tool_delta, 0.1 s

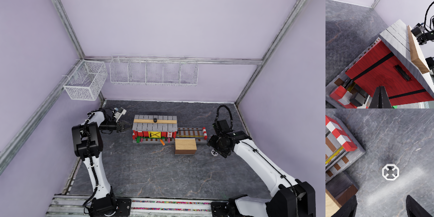R 309 734 326, 7 96 27, 78 12 -62, 66. L -188 727 464, 95 26 14, 29 -68 -68, 0. Camera 859, 1 77 64, 100 -1 0

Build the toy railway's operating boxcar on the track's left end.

R496519529488497512501 L500500500500500500500
